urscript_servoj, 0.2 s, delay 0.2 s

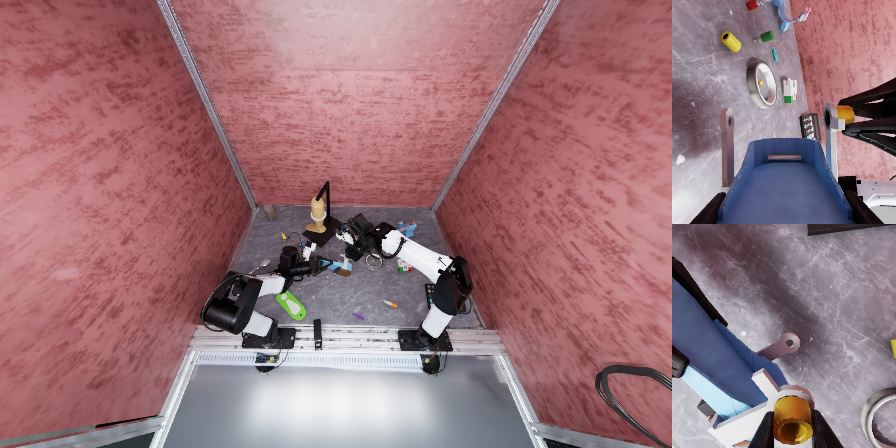R joints 42 101 88 -53 -9 -5, 296 -8 163, 19 37 -91, 76 -64 -11, 22. L joints -17 84 22 37 52 -54, 267 84 121, 30 -91 -27, -18 -33 93, 68. Camera -130 52 873, 64 0 -77, 1 -100 1
servoj([0.7251, 1.7633, 1.5308, -0.9276, -0.1654, -0.0822]) # right
rq_move(196) # right
servoj([-0.3041, 1.4654, 0.3777, 0.6452, 0.9008, -0.9342]) # left
rq_move(70) # left

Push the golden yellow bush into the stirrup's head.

servoj([0.7284, 1.7925, 1.5374, -0.9328, -0.1622, -0.0864]) # right
rq_move(154) # right
servoj([-0.3033, 1.4853, 0.3562, 0.6560, 0.8888, -0.9329]) # left
rq_move(181) # left
